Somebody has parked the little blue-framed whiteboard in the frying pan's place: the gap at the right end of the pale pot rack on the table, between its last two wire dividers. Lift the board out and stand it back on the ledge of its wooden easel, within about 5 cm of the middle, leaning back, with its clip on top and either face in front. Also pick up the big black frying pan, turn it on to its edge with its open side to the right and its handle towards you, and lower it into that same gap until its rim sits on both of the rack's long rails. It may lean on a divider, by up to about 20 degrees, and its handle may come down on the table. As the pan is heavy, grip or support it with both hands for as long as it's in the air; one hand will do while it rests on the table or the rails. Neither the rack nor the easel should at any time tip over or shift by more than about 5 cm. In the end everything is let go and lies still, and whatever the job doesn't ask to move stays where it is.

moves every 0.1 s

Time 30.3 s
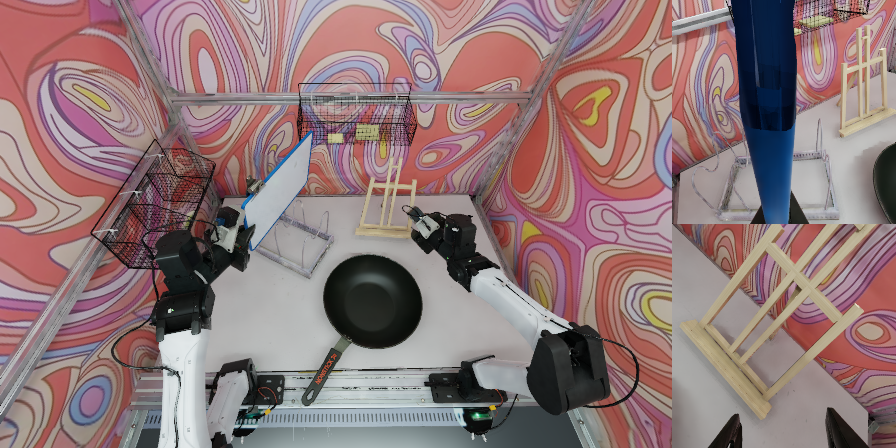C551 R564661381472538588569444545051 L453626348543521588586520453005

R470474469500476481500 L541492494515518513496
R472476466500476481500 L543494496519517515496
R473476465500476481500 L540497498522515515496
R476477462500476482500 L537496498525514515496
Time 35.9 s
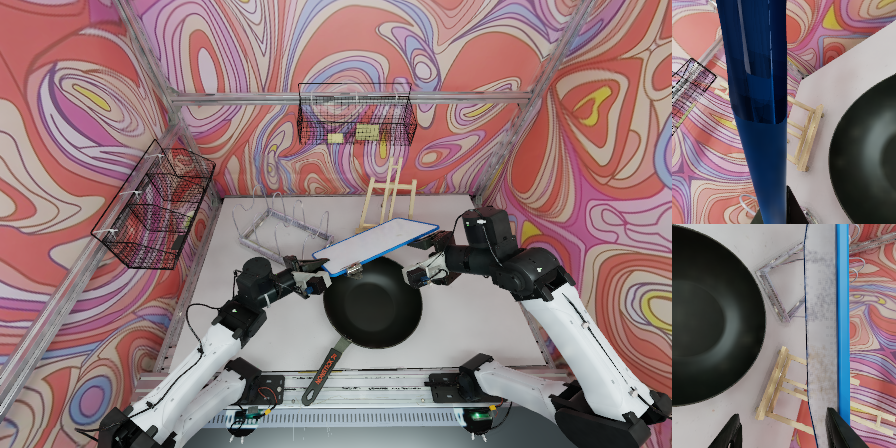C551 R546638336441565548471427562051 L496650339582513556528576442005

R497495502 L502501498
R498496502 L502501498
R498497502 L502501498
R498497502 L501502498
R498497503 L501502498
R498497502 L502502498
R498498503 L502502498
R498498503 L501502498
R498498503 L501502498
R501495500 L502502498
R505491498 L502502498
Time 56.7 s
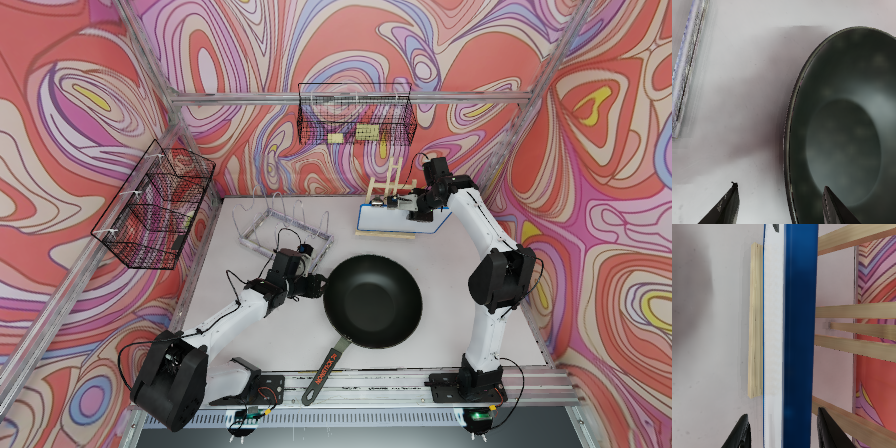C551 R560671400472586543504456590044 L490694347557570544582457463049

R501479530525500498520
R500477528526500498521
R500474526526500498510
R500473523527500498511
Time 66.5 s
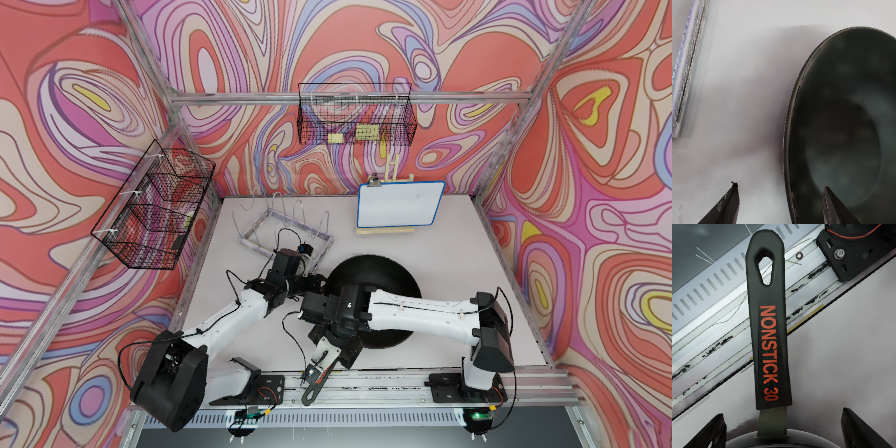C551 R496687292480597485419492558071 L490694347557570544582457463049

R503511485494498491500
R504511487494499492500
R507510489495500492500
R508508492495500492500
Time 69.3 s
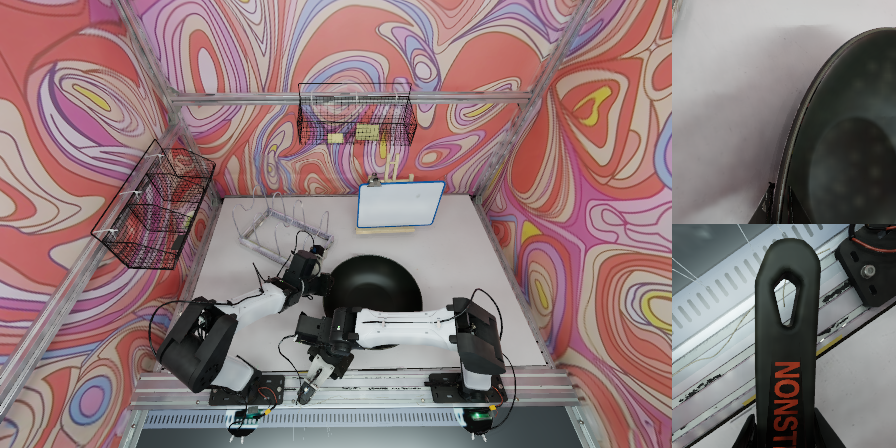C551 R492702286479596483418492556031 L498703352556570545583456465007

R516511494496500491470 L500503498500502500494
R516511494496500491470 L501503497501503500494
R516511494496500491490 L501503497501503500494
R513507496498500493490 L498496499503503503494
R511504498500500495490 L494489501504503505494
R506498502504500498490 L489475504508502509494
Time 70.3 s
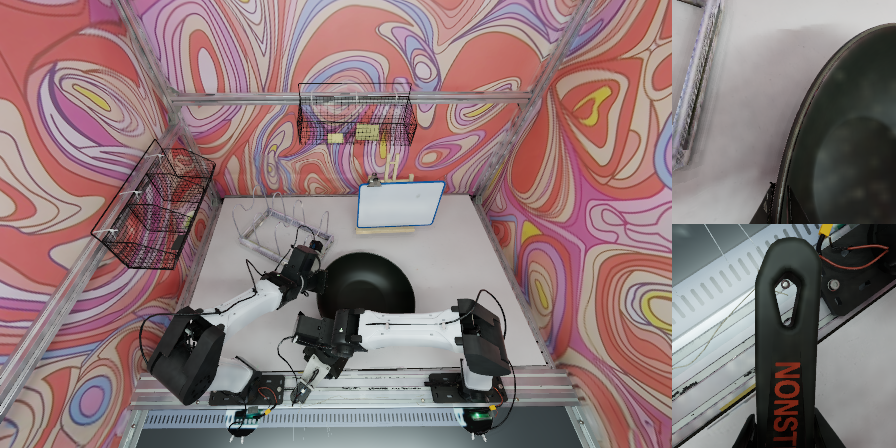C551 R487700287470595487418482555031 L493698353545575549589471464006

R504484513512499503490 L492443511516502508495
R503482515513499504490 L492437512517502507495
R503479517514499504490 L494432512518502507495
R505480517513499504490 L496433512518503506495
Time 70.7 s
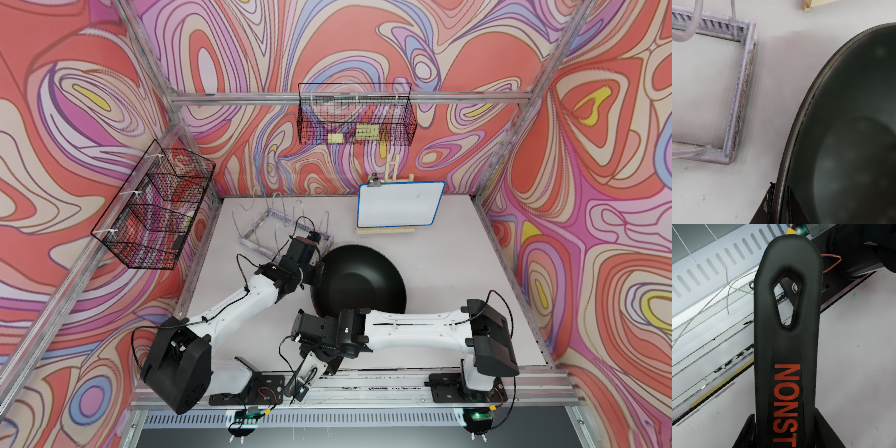C551 R483693290459591496421467551031 L488687356532576556592488464006

R505479518514499504490 L498429511519503506495
R504479518515499504490 L497427510520503506495
R504481517514499504490 L497430509519503506495
R502477520516498506490 L496423509521503507495
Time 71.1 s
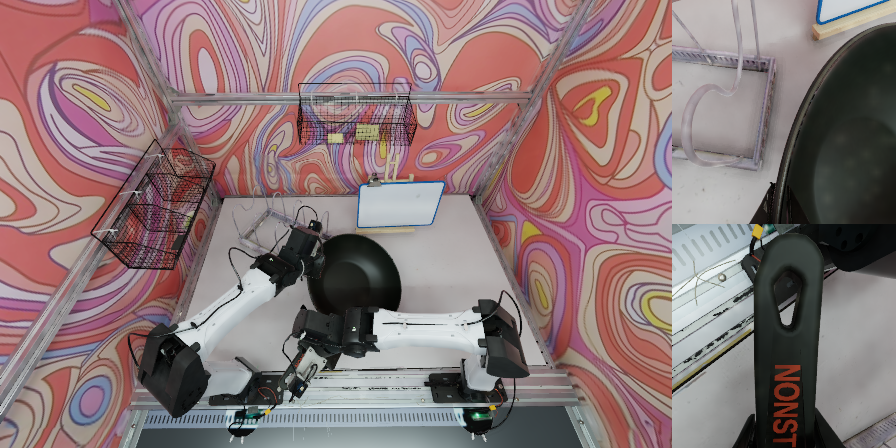C551 R480687294450587505425454547031 L486675359524574563593501464006

R500473522517498507490 L495416509522503509495
R502479519515498504490 L496428507520503506495
R501477521516497505490 L496424507520503506495
R499475522516497505490 L495422507520503508495
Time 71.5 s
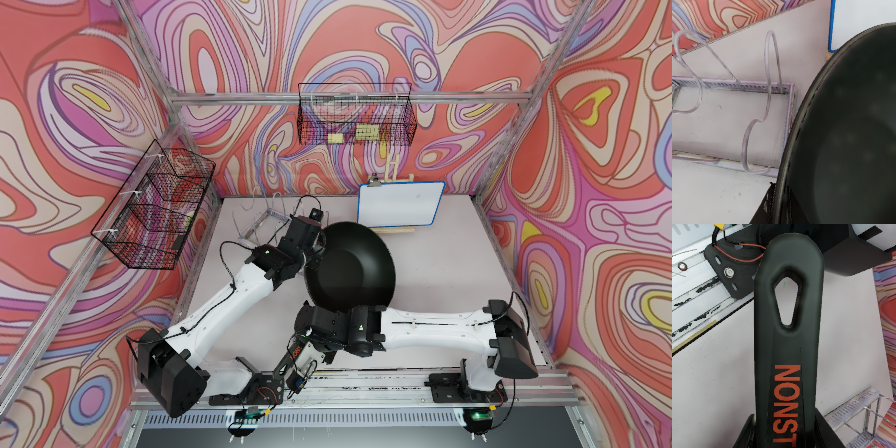C551 R477680297441580514430441541031 L484661361515568571592516465006

R495468525518496508490 L494411508523502510495
R500477521516497504490 L498425507520503507495
R499477522516496504490 L498426507519503507495
R496473523516496505490 L496424506519503508495
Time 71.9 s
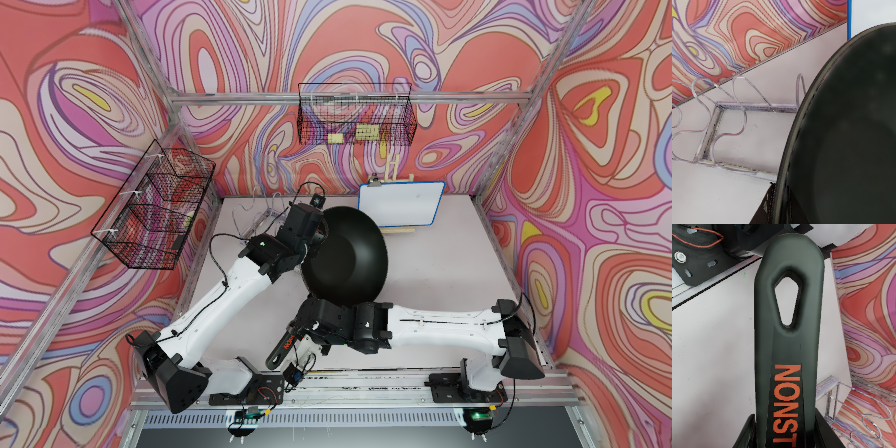C551 R473671302432570521437429532031 L482646363507561579590530469006

R492466527518495508490 L495414507521502511495
R496475522516496504490 L496426504519503507495
R494473523516495504490 L493424503520502508495
R491471524517495505490 L491421502520501509495
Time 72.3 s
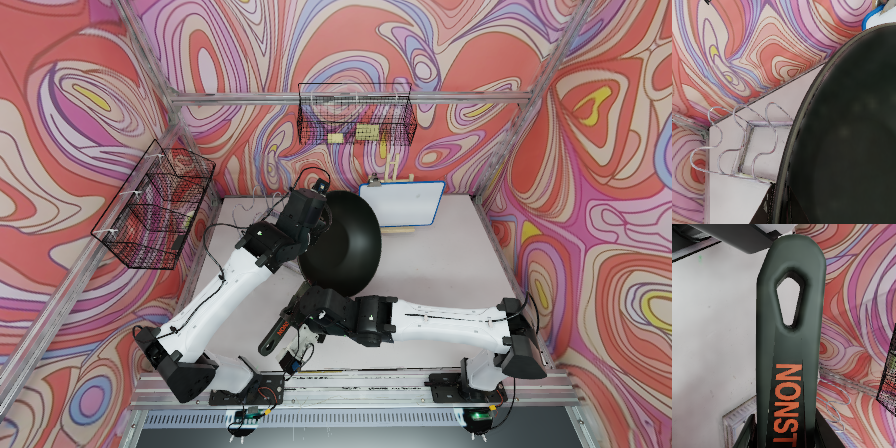C551 R470662308425560527445420523031 L481632366500552585586543473006

R486462529519494508490 L489411504522500512495
R489472523516494505490 L490425501519501508495
R486471523517494505490 L486424500519500509495
R479468525517493508490 L482423501519499512495
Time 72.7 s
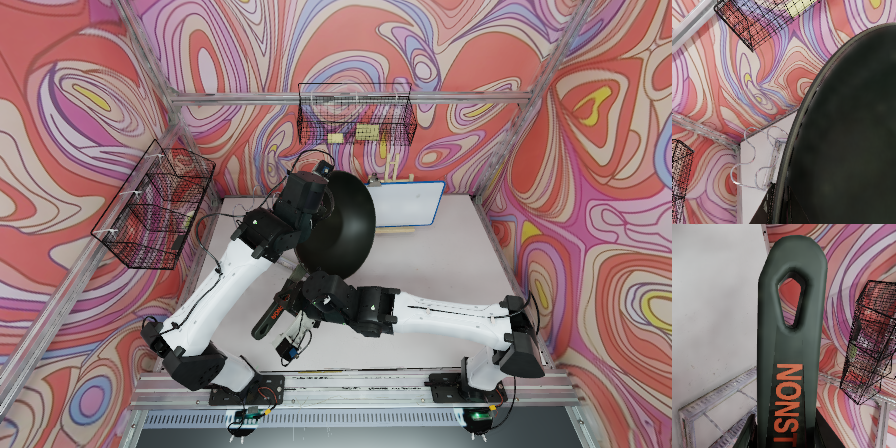C551 R466652314419549532453413513031 L480617369494542590582554480006

R471459532519492511490 L480414503521498515495
R477471525517492507490 L482428499519499512495
R471472524517491508490 L477431499519497512495
R467471526517490509490 L474432501518497514495
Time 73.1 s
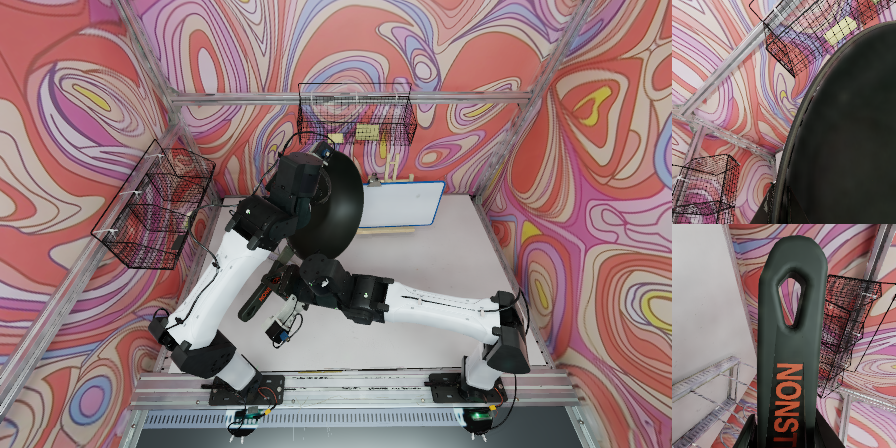C551 R459643321413536533463407502031 L475603373486531594574566490006

R460470530518490511490 L470432504519496515495
R459473530519489511490 L469435503519497513495
R463479524518489510490 L472442499517497511495
R467485519516490508490 L474451497515498509495
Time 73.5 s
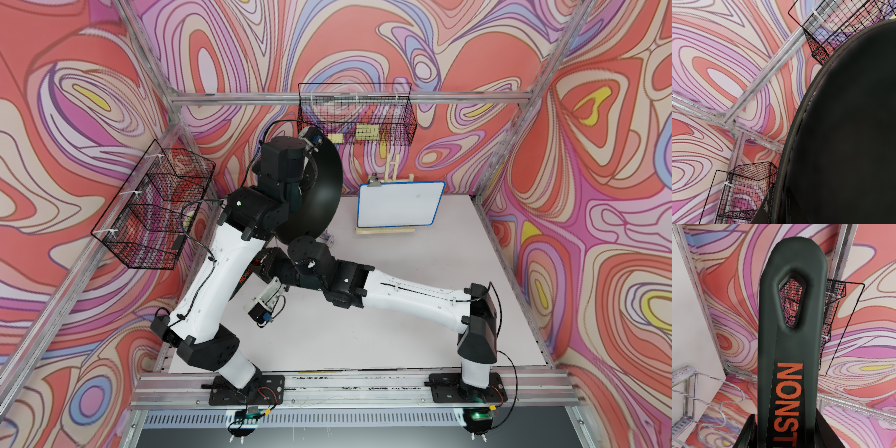C551 R448635328407522529475403494031 L467595378476520595564577500006

R471490516515492507490 L478456494514499507495
R475495515514493505490 L481461493513500506495
R479498513514494504490 L484464491512500504495
R481498510514494503490 L486463488512501503495
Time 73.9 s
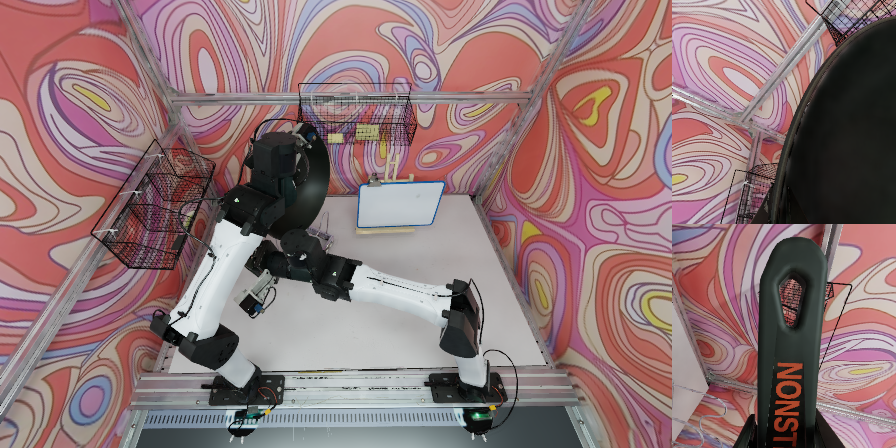C551 R442634332405516526481402491031 L461594382471516594558582504006

R485497506513495502490 L489462484512502501495
R485498505513495502490 L489464484512502501495
R486500505513495502490 L489465483512502500496
R484500505513495502490 L488465484512502500496
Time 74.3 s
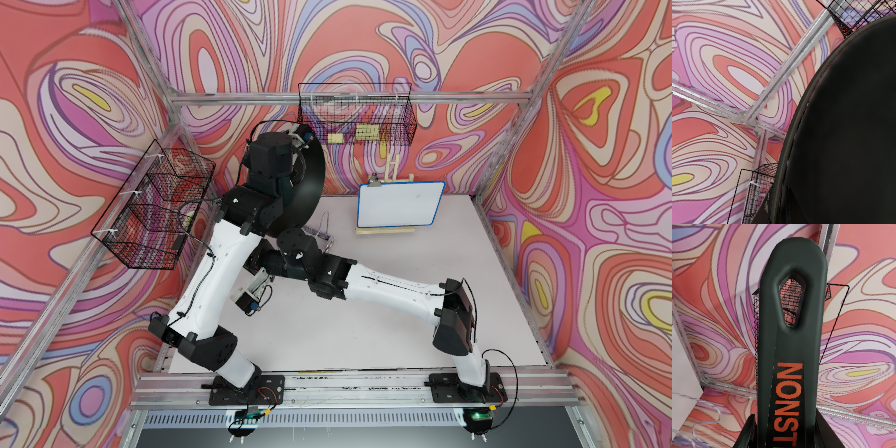C551 R439634333404514525483402490031 L459594383469515594555583505005

R484499505513495502490 L488465484512502500496
R485499505513495502490 L489464483512503500496
R488498504513495502490 L493464482512503500496
R491498503513496501490 L496463481511503499496
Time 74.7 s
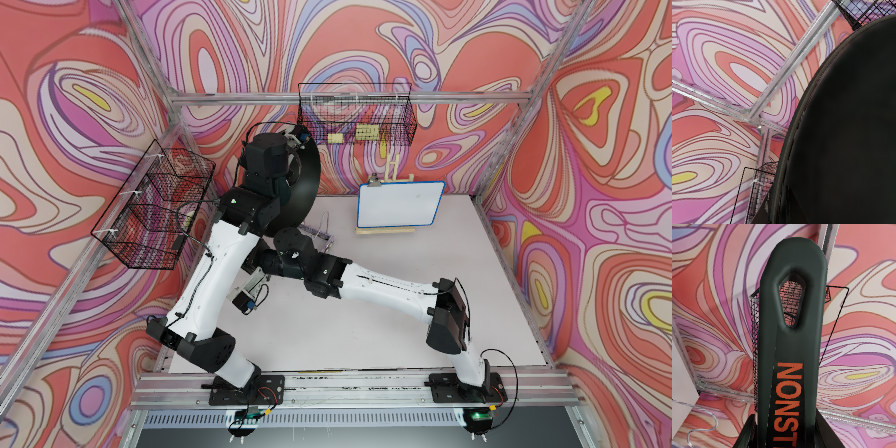C551 R437635334404513524484402490031 L457595383467514593554584506005

R493498503513496501490 L497463481511504499496
R493498503513496501490 L497463481511504498496
R493498503513496501490 L497463481511504499496
R493498503513496501490 L497463481511504499496
R493498503513496501490 L497463481511504498496
R493498503513496501490 L497463481511504499496
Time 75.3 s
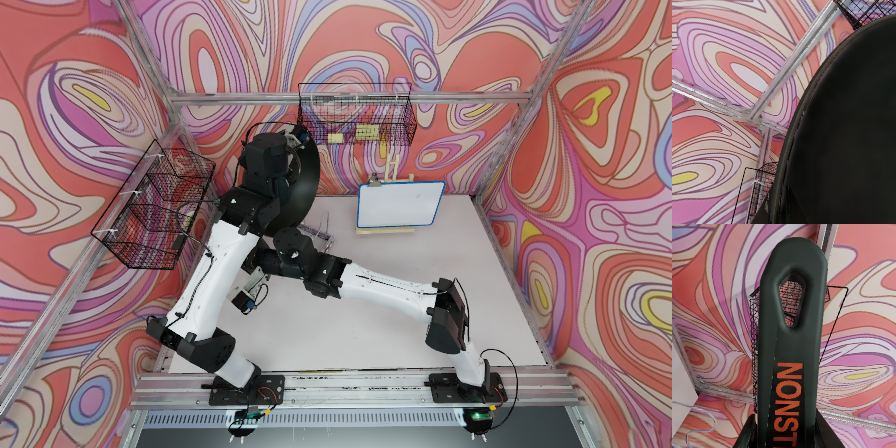C551 R436635334404512524485402490031 L456594383467514593553584506005

R494498502513496501490 L498463481511504498496
R496499502512497500490 L499464480511504498496
R497500501511497499490 L500465480510505498496
R498500500511498499490 L501466480510505498496
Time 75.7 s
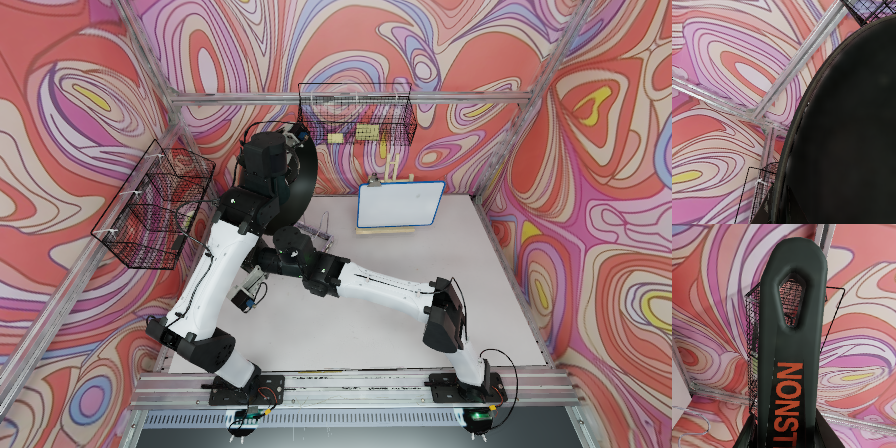C551 R436634334403510523487402488031 L456593383466513593553585508005

R498500500510498499490 L501467480510505498496
R498500500510498499490 L501467480510505498496
R498500499510498499490 L501467480510505498496
R498500499510498499490 L501468480509505498496
R498500499510498499490 L501468480509505498496
R498501499510498499490 L501469481509505498496
R498501499510498499490 L501469481509505498496
R498501499509498499490 L501470481509505498496
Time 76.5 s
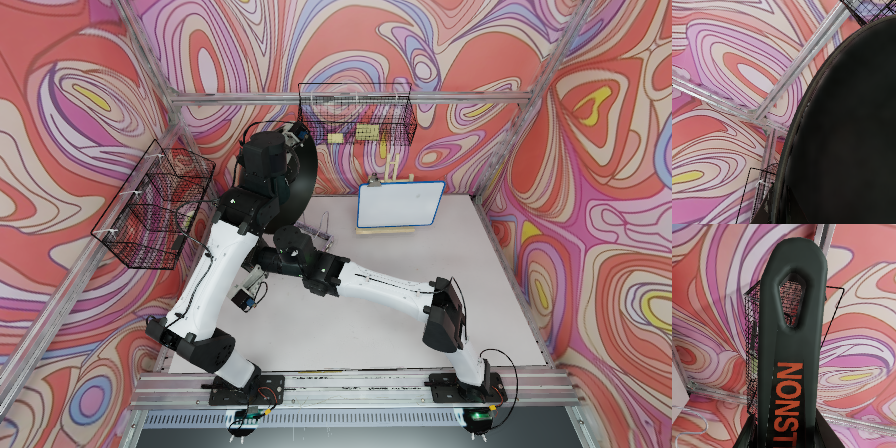C551 R436634335403510523487402486031 L456592383466512593553584509006

R498501498509498499490 L501471481508505498496
R498501498509498499490 L500471481508505498496
R498501498508498499490 L500472481508505498496
R498501498508498499490 L500472481508505498496
R498501498508498499490 L500472481508505498496
R498501498508498499490 L500472481508505498496
R498501498508498499490 L500472481508505498496
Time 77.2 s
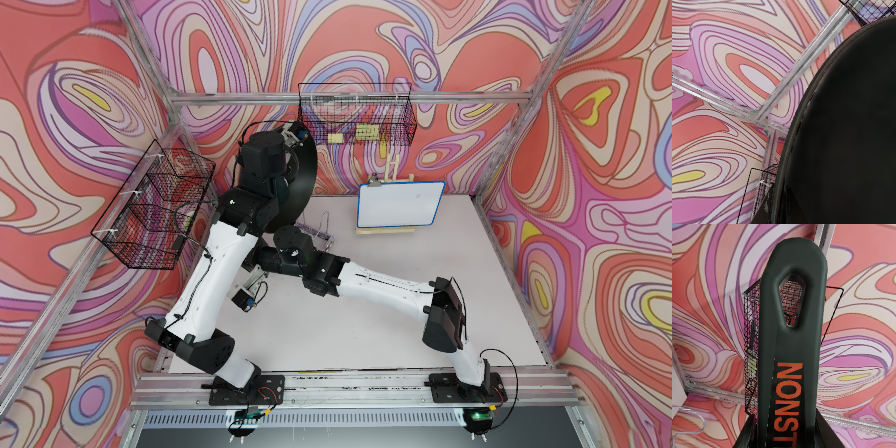C551 R436633335403509523487402484031 L456591382467510594554584510006

R498502498507498499490 L501474483507505498495
R498504498505498498490 L501480487505504500495
R498506499 L501488493502504501495
R499509500 L502494497500503502495
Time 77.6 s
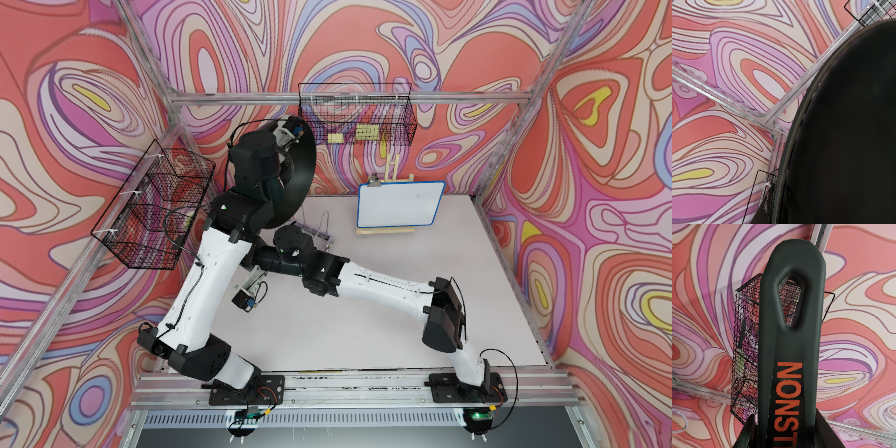C551 R435632334403506522489403477031 L455586379468506595556582514006

R499510501498500497490 L503496498500503502495
R500510501498500497490 L503496499500503502495
R500510501498500497490 L503496499500503502495
R500510501498500497490 L503497499500503502495
R500511501498500497490 L503497499500503502495
R500511501498500497490 L502497499500503502495
R500511501498500497490 L503497499500503502495
R500511501498500497490 L503497499500503502495
R500511501498500497490 L503497499500503502495
R501510500499500498490 L503502498500502502495
R501510498500499500490 L504507497500500502495
R503519496501498502490 L506516495501499504495
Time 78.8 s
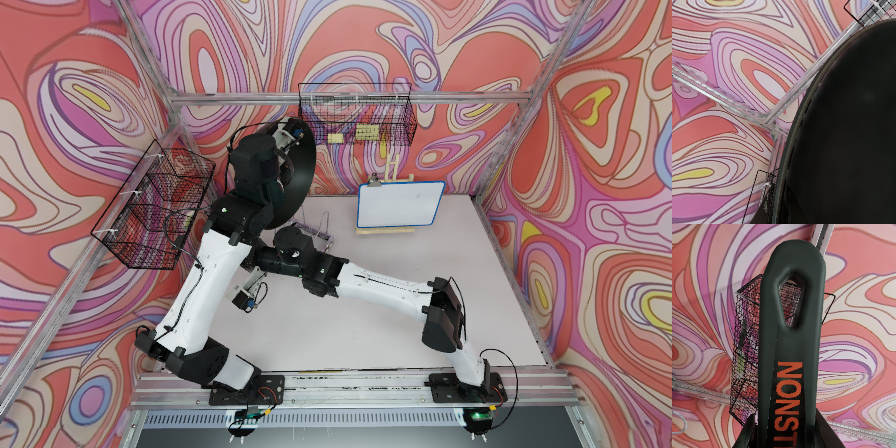C551 R435632334403506521489404476031 L455587379468505595556582515006

R505526494501497503490 L508522493501498505495
R509531493501498501490 L510527491502498504495
R512531493502498500490 L510526491502498503495
R514531493 L509524491503498502494
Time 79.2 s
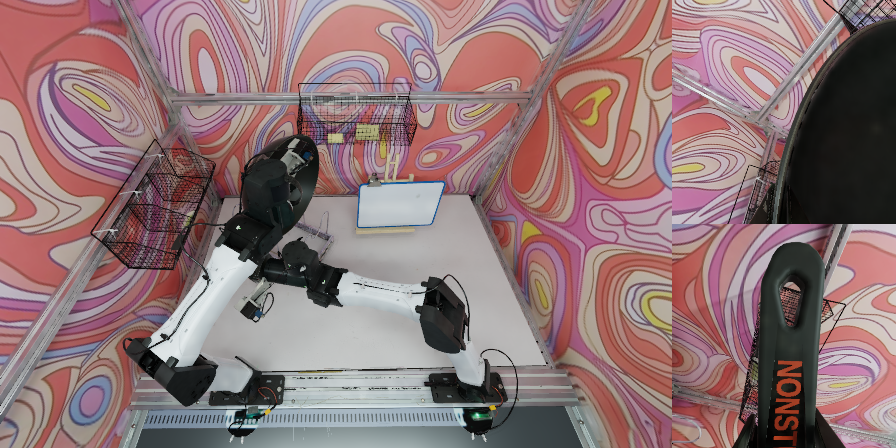C551 R437644332402502519493404475031 L459598376468503595553583515007

R515531494 L508522491504498501494
R516531494503500498490 L507521490504497500494
R516530495503500498490 L506520490504497500494
R515530497503501497490 L505519493504497500494
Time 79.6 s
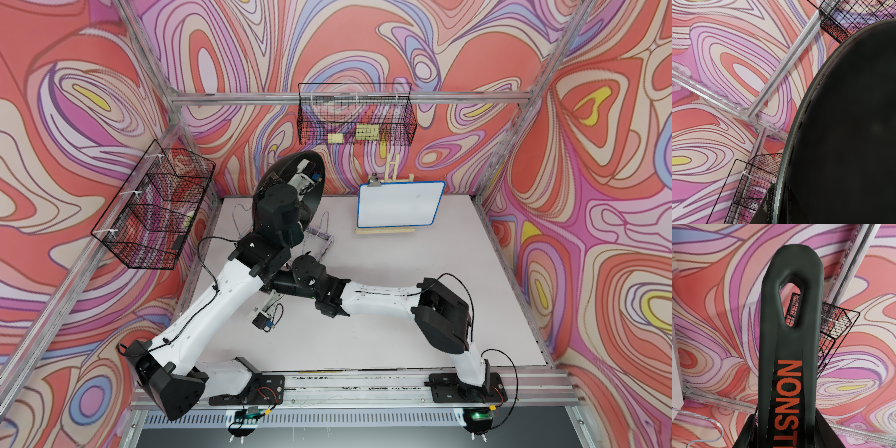C551 R440654330402502518493404473031 L463607373469502595554583516007

R514530499503501497490 L502520495504497499494
R513534503503501497490 L500524499504497499494
R512537507502501496490 L499528503504497499494
R509540510502501497490 L497532507503497499494
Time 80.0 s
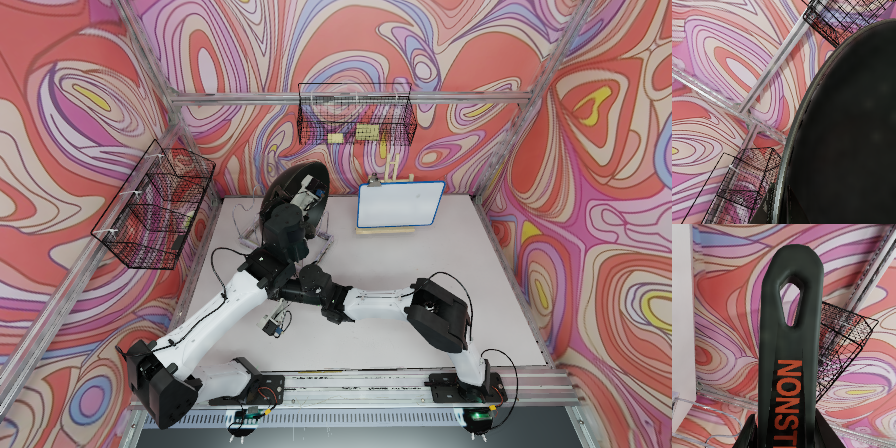C551 R444666330402505518489405469031 L465618371470499595557580518007

R508541511501501497490 L495535510502497499494
R506530510 L495526509502497499494
R506532512500502497490 L494527510502498498494
R507535515500503496490 L494529512502498498495
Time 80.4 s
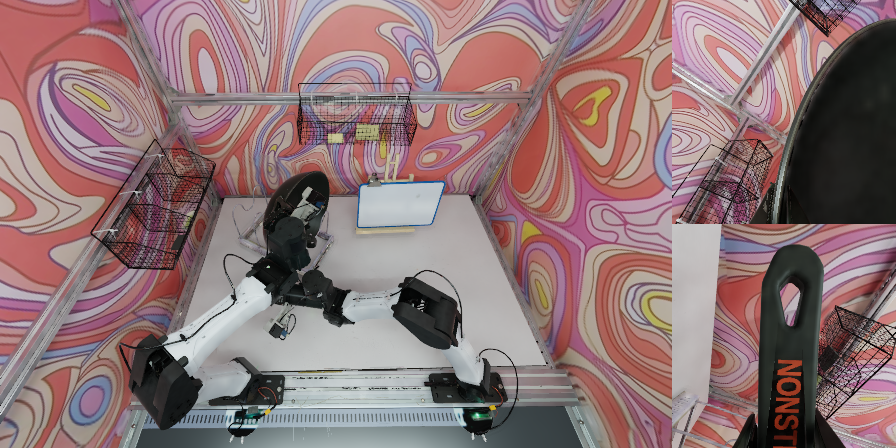C551 R444676332402507517488406468031 L464627372468499595558579520007

R507530515500503496490 L495525512
R507534516500504496490 L497530514501500498494
R507535518499504496490 L498531515501500498494
R507534518499505496490 L499530515
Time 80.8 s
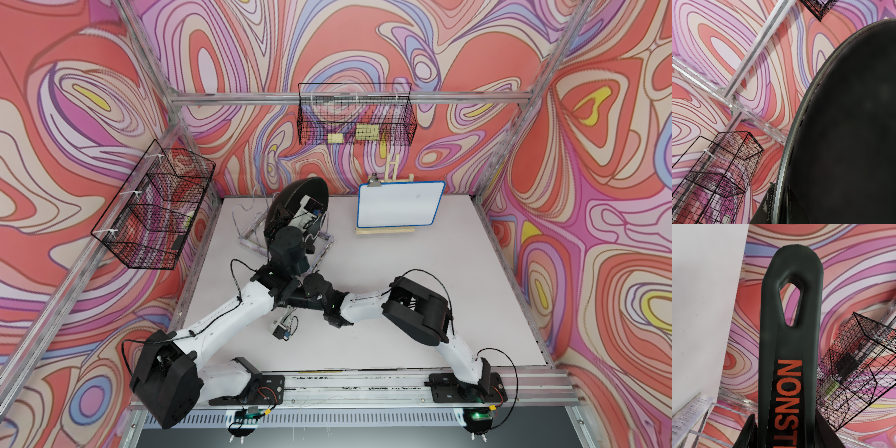C551 R444685333402509517486407466031 L463635373468498595560577522007

R507533516499505496490 L499530515500501498494
R507528515499505496490 L498525513
R506525514499505496490 L498522511
R506522514499505497490 L499519511500501499494
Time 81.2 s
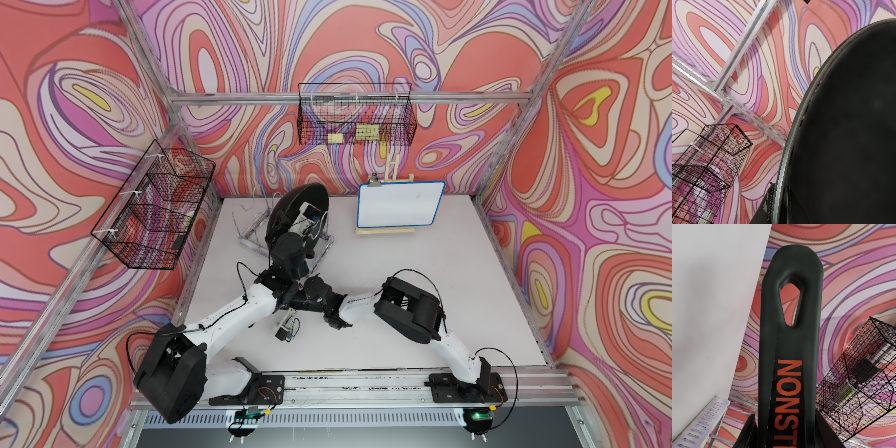C551 R445694335402511517483407466031 L462643375468499595562575522007

R506519513499505497490 L499517510
R506517513499505497490 L500515510
R506517513499505497490 L500515510
R505518512498505497490 L500518510
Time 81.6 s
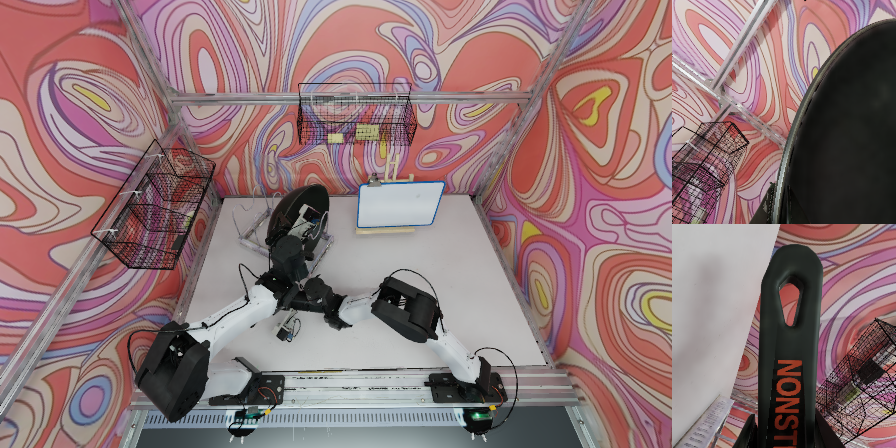C551 R445696336402511518483408465031 L462644375469498595563574523007

R505519511498505497490 L499520510
R505520509497505497490 L499521510
R504518508496504497490 L499520510
R504516507495504497490 L498519510497500502494
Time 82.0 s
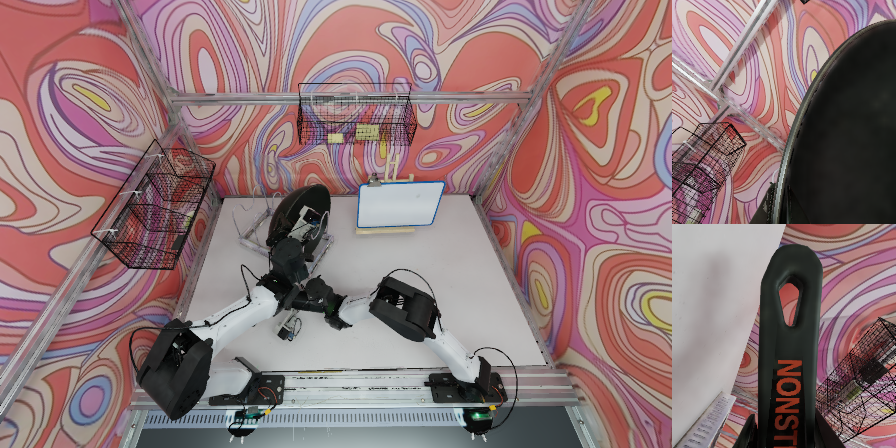C551 R445698337402511519483409463031 L462645375470496595564573523007

R503515506495504497490 L497518510496499502494
R503514505495504497490 L497518509496499502494
R503514505495504497490 L497518510496499502494
R503514505495504497490 L497518510496499502494
R503513505495504497490 L497518510496499502494
R503514505495504497490 L497518510496499502494
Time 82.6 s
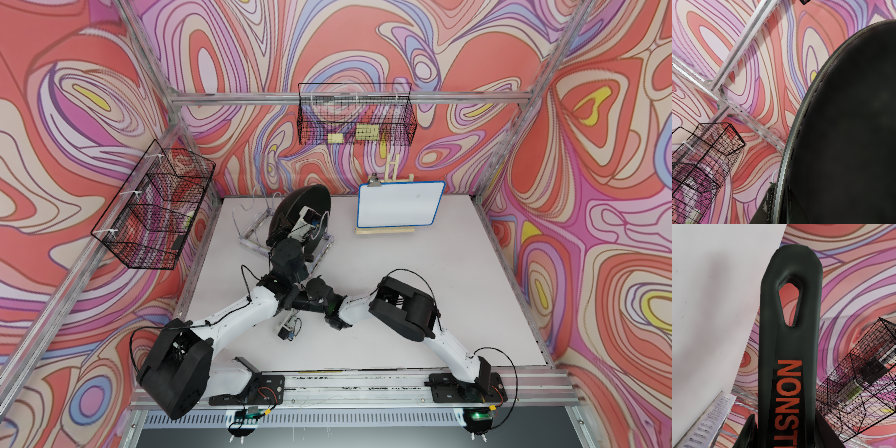C551 R445698337402511519483409463031 L462646375470496595564573523007

R503514505495504497490 L497518510496499502494
R503513504494503497490 L497517508496499502494
R502510501494503498490 L496514506496498503494
R501508499494502498490 L495512503496498503495
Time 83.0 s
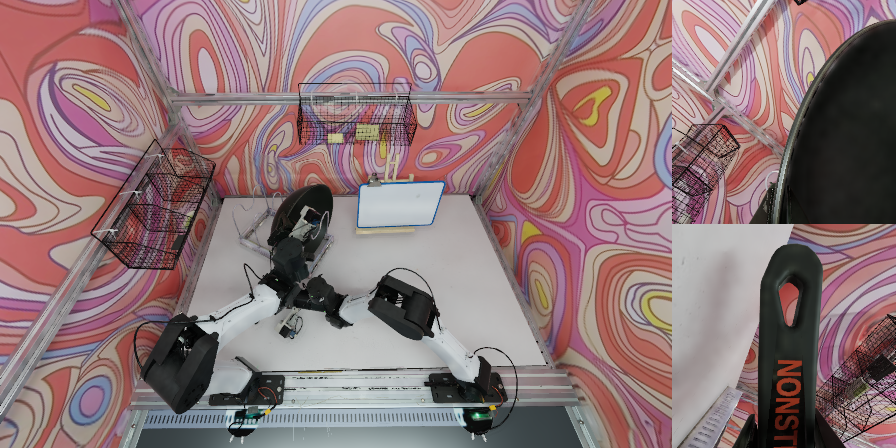C551 R446700339403512521481409462031 L463647376471496596566572523006

R500507498494502498490 L495511502496498503495
R500506498494502499490 L495512502496498503495
R500506498494502499490 L495511502496498504495
R501507498494502498490 L495511502496498504495
R501506498494502499490 L495511502496498503495
R500506498494502499490 L495511502496498503495
R500507498494502498490 L495511502496498504495
R500506498494502499490 L495511502496498504495
R501506499494502499490 L495511502496498504495
R501506499494502499490 L495511502496498503495
R500506498494502499536 L495512502496498504540
R500506498494502499536 L495511502496498503540
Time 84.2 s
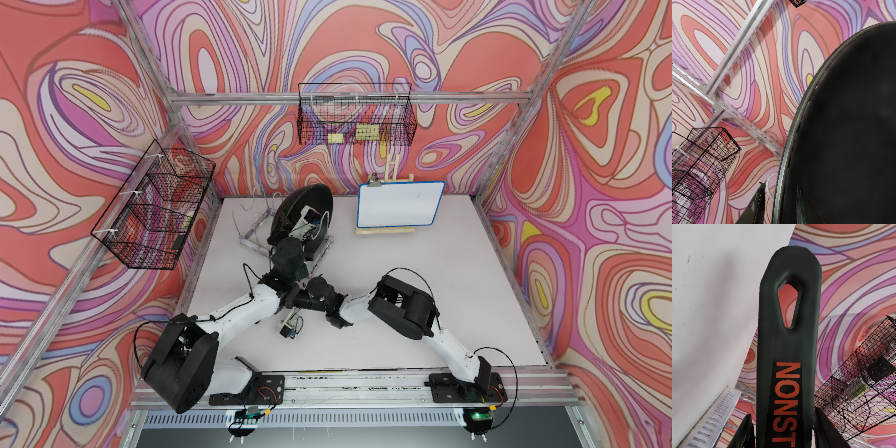C551 R446700339403511520482410460050 L463646377472495596564574522031

R500506498493502499530 L495512500496497502540
R501506501490504498500 L497514498496496500516
R501505502489505498500 L496515498496495499509
R501505503488506499500 L495515498496495498500
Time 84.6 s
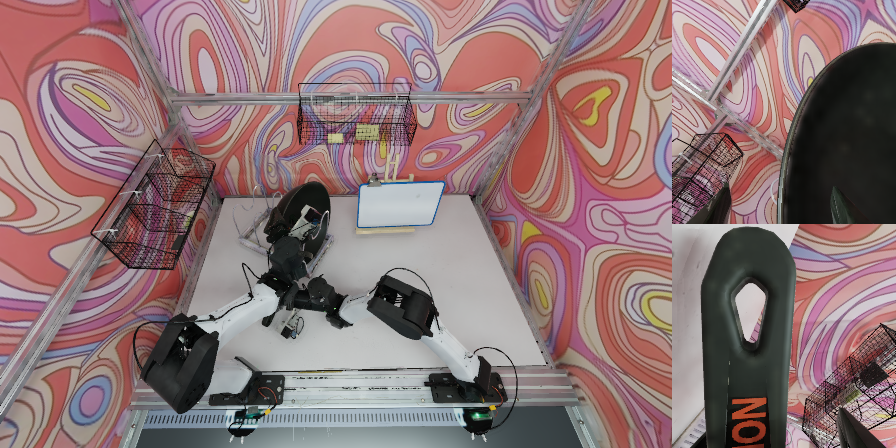C551 R446701338402511518482412457065 L463646378474494596562575522059

R501505503488506499500 L495516498495495498500
R501505503488506499500 L495516498495495498500
R501504503487506499500 L495516498495495498500
R508501501487506499500 L498516489495495498500
R514497500487506499500 L500515480495494498500
R524492498487506499500 L504515466495494498500
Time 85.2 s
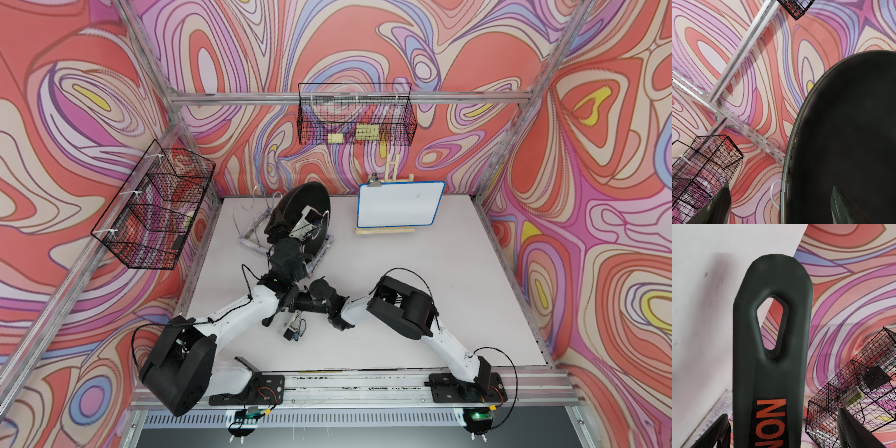C551 R449704337402514517480412457065 L465644375476493597563574521059

R529479497488506500500 L505517458494493499500
R522468500490506503500 L499520466493492499500
R522462503490507504500 L495521471493490500500
R522468504490507504500 L494523474492490501500
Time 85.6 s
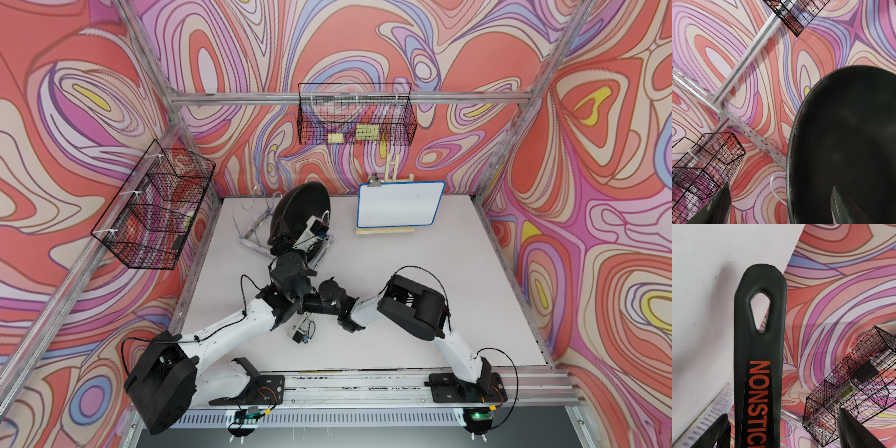C551 R456700334402514517480412457065 L469642365477492597565573521059

R524476502489507502500 L494524474492490502500
R520475503489507502500 L494522478493491502500
R517478503489507502500 L491522483493490502500
R515482504489507501500 L491523487493490502500
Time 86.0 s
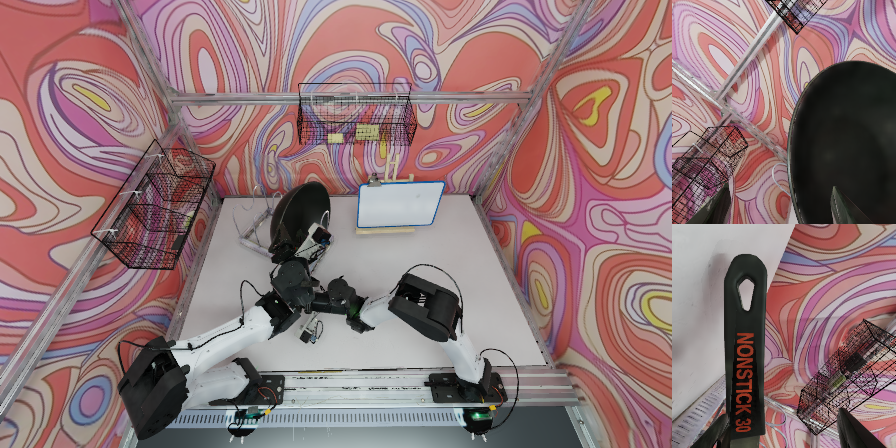C551 R461695333402513517481412457065 L470642360476493597565573521059

R514486504489507501500 L492522488493491502500
R512488505489506501500 L492522489494492502500
R512488505489506501500 L491521491494492502500
R512486505489507501500 L491521493494493502500
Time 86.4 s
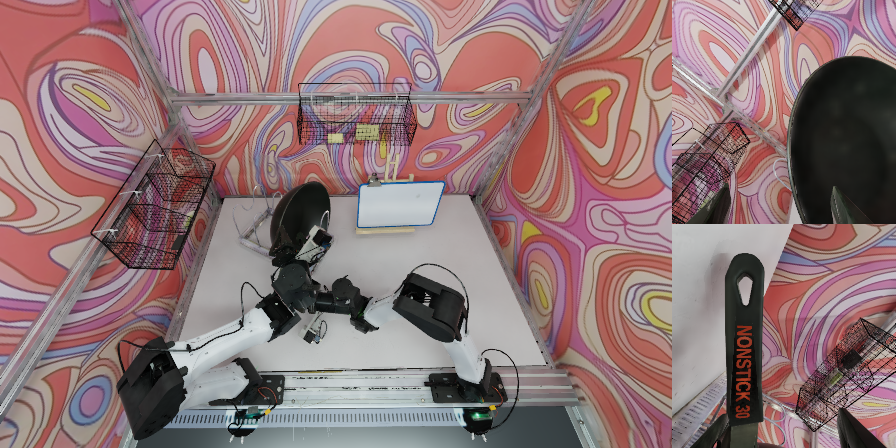C551 R464694333402513516481412457065 L470643359475494597565573521059

R513485504489507501500 L492520494494493501500
R510486504489507501500 L492520494494493501500
R507489505489507501500 L492520495494493501500
R505492506489507500500 L493520495495493501500
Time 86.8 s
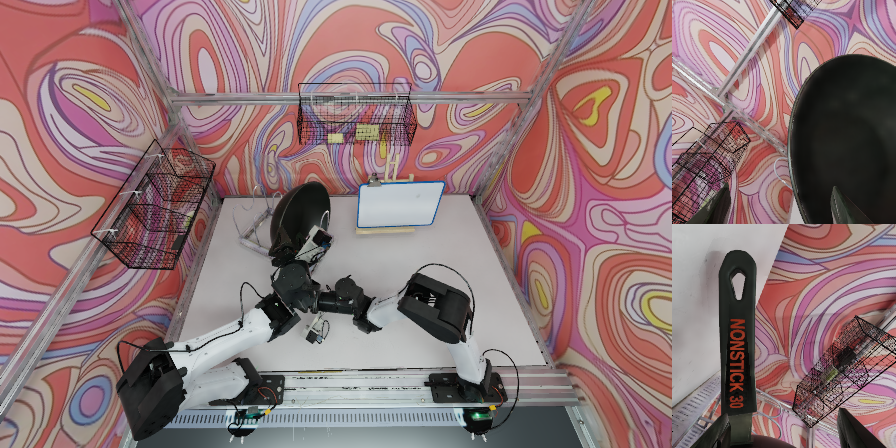C551 R466692332402512516482412457065 L470643358475494597564574521059

R505494506488507500500 L493519495495493501500
R505494506488507500500 L493519495495493501500
R505494506488507500500 L493519495495493500500
R505493506488507500500 L493519495495493500500
R505493506488507500500 L493519495495494500500
R505495506488507500500 L493519495495494500500
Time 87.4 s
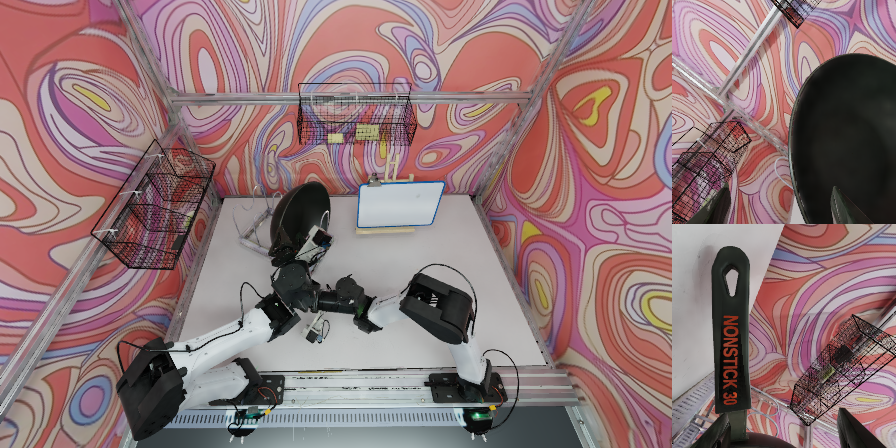C551 R466690332402511516483412456065 L470643358475494597564574521059

R504499506488507499500 L493519495495494500500
R504502506488506499500 L493519495495493500500
R504501506488506499500 L492520495495493500500
R504501506488506499500 L493518495495494501500
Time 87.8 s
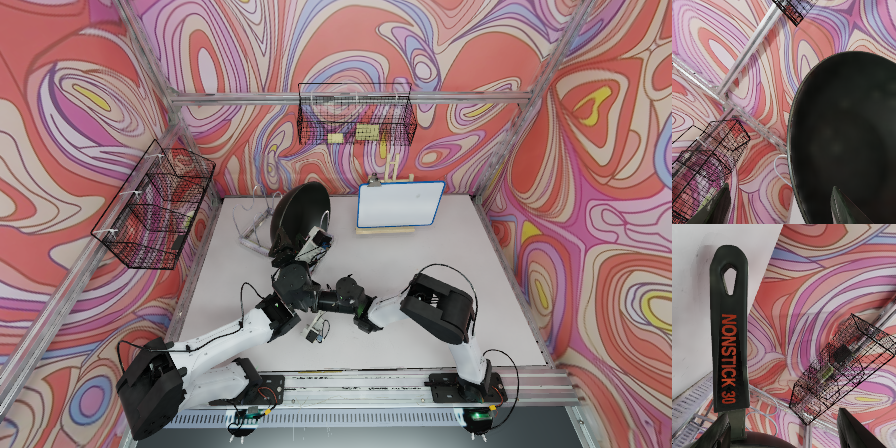C551 R466690332402511516483412456065 L470644358474495596564574521059

R504501506488506499500 L493517496496494501500
R504501507488507499500 L494515496496494500500
R504501507488507499500 L494515496496494500500
R504501507488507499500 L495513496496495500500
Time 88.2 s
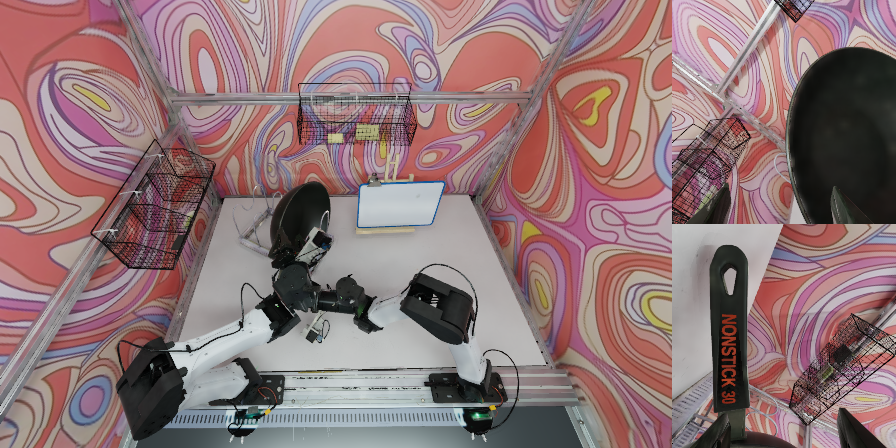C551 R466690332402511516483412456065 L469645358474495596563574521059

R504501506488506499500 L495514497496495500500
R504501506488506499500 L495513497497495500500
R503500505488506499500 L494512497497495499500
R503500505488505500500 L494512497497495499500
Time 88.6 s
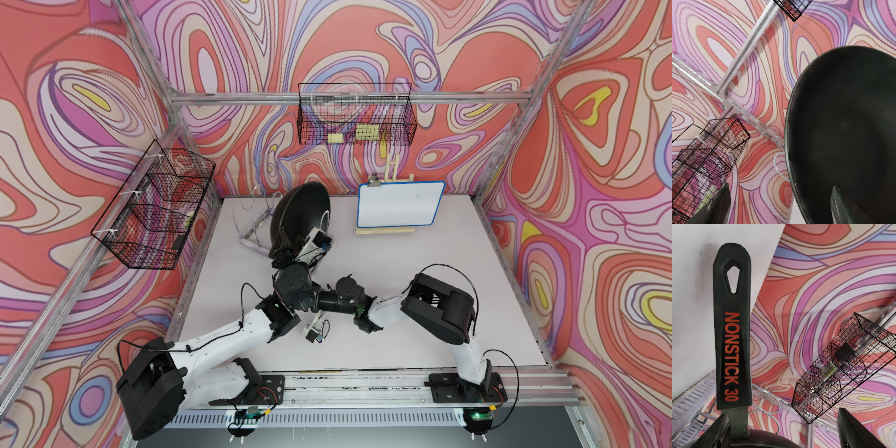C551 R466690333402512518481412457065 L469645358474496596563575521059

R503500504488505500500 L494512497497495499500
R502500504488505500500 L494512497497495500500
R502500504488505500500 L494512497497495500500
R502500504488504500500 L495511497497495500500
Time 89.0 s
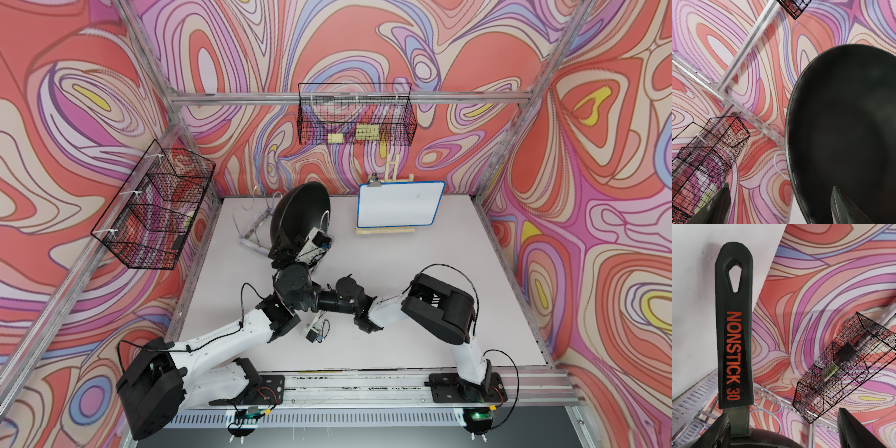C551 R466691333402512518481412457065 L469645358473496596563574521059

R502499503488504501500 L496511497497496500500
R502499503489504501500 L496511497497496500500
R502499504489504501500 L497510498497496500500
R502499504489504501500 L497510498498496500500
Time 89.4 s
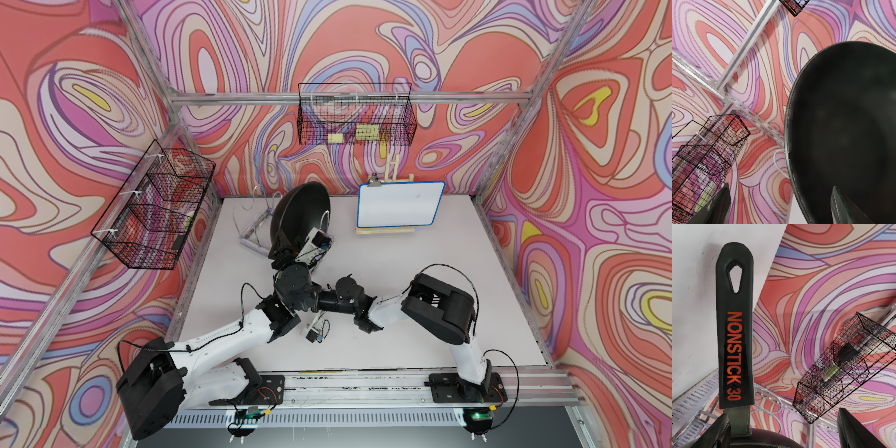C551 R466691333402513518481412457065 L469646358472496596563574521059

R502499504489505501500 L497509498498497500500
R502499504489505501500 L497509498498497500500
R502499504489505501500 L497509498498497500500
R502499503489504501500 L497509498498497500500
R502499503489504501500 L497509498498497500500
R502499503489504501500 L497509498498497500500
R502499503489504501500 L497509498498497500500
R502499503489504501500 L496509498498496500500
R502499503489504501500 L497508498498497501500
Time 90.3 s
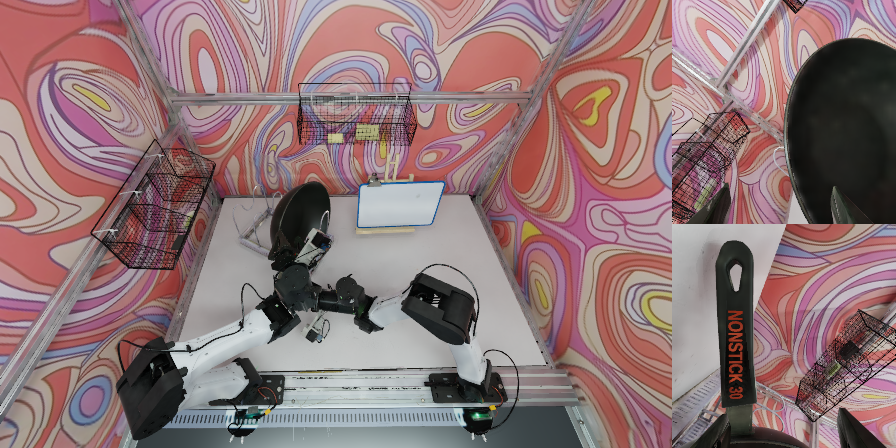C551 R467691333403513520480411460065 L468646357471497596563574522059

R501499502490503501500 L498507499498498501500
R501500501492502500500 L499506499
R500501500493501500500 L499506499
R500501500494501500500 L499505499
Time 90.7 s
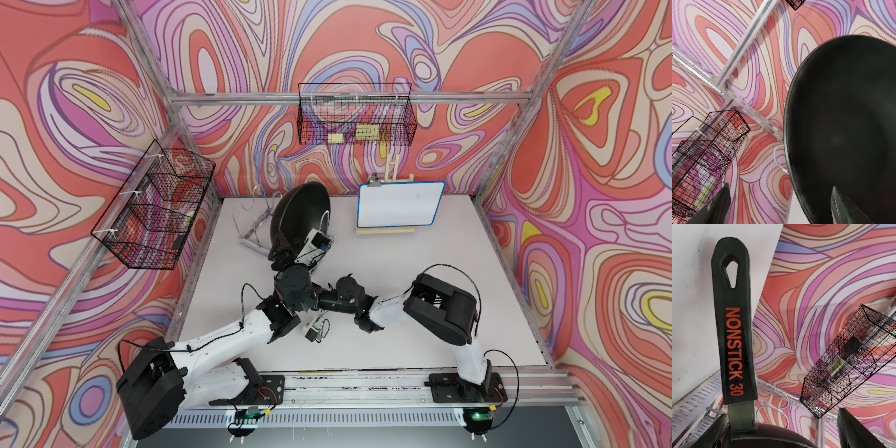C551 R467690334403513521480410463065 L468647357471497596563574522059

R500501500495501500500 L499505499
R500501500495501500500 L499504499
R500501499495501501500 L499504499
R500500499495500501500 L499504499
R500500499495500501500 L499504499
R500500499495500501500 L499504499
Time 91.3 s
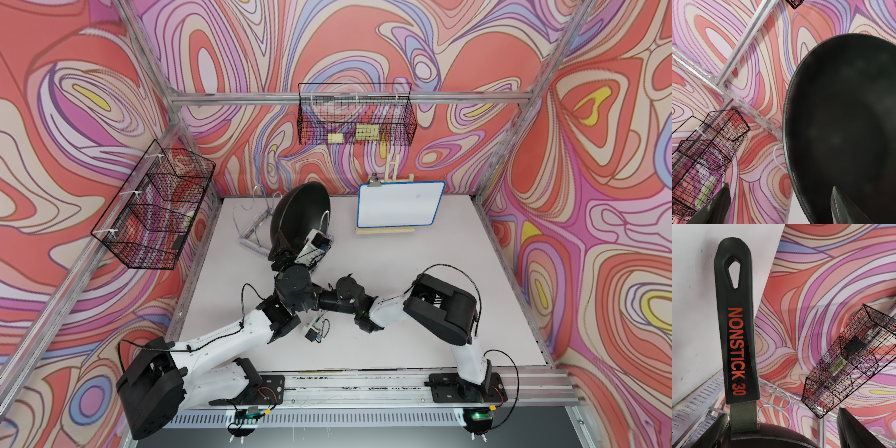C551 R467690334403514521479409463065 L468647357470497596563575521059

R500500500495501501500 L499504500
R500499500495501501500 L500503500
R500499500496501501500
R500499499497500501500
